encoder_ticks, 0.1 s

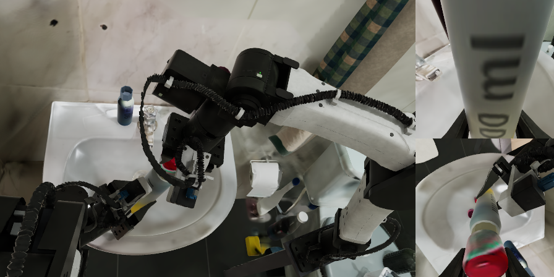R joints 52 113 112 -77 -9 -98, 237 35 177, 1 25 -97, 49 84 22, 43. L joints -22 107 11 71 47 24, 235 81 35, 30 -91 -29, -95 -29 -8, 49. Camera 46 194 701, 36 -38 -85, -35 -90 26
2642,3332,3320,1170,1950,935,43,1795,3269,2177,2854,2577,2317,49

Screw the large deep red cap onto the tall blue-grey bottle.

2648,3314,3285,1202,1958,952,0,1795,3272,2177,2874,2577,2317,7
